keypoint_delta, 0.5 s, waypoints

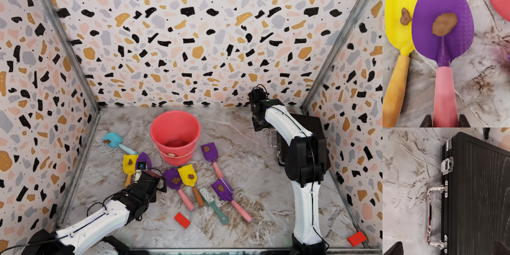R 367 745 657, 54 75 37, 84 -52 -16, 83. L -190 811 379, -15 75 64, 99 11 11, 21. Camera 876, 0 76 65, 100 0 0

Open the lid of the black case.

R529526512530501485521473482 L500500500479498498520502502
